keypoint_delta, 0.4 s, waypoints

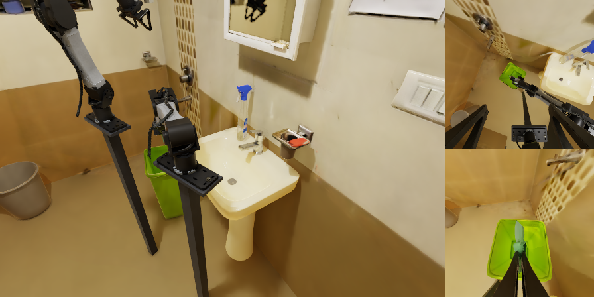R -355 689 1105, -29 60 74, 93 -1 37, 6. L -332 145 1032, 29 88 39, 78 2 -63, 93. Camera 638, 0 60 80, 100 0 0

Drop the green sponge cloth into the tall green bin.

R500500500463500485537500515 L500500500
